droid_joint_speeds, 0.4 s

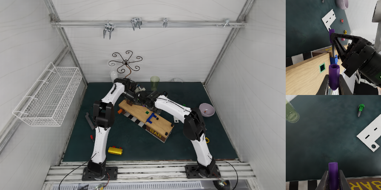R joints 45 125 113 -72 36 87, 386 -66 132, 47 -37 -80, -69 -72 -7, 17. L joints -16 133 123 -84 60 22, 386 43 170, -27 -82 -50, -43 -36 83, 16. Camera -135 66 887, 64 -2 -76, -2 -100 1

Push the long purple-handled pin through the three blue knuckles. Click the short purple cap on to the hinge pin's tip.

[0.03, 0.01, 0.03, -0.07, 0.04, 0.11, 0.86, 0.00, 0.00, 0.00, 0.00, 0.00, 0.00, 1.00]
